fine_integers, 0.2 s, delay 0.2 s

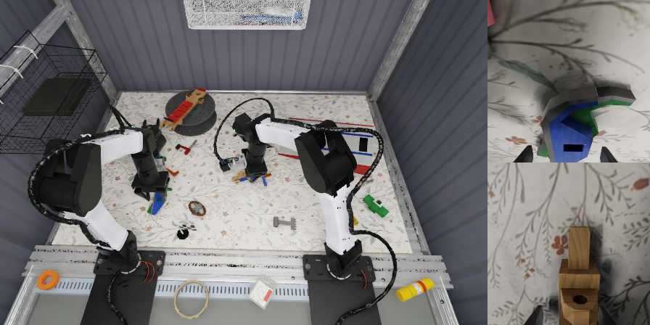R 301 -48 21, -6 12 -99, 97 25 -2, 43. L 203 262 29, -25 -1 -97, 3 -100 0, 52. Camera -189 -47 818, 56 3 -83, 3 -100 -1
30144,-4812,2051,-18474,-23882,-967,4284,20257,26216,2897,31090,529,-4022,5225

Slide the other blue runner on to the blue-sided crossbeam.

30440,-4531,1801,-18560,-23786,-1157,4322,20476,26185,2366,31121,530,-3990,5274
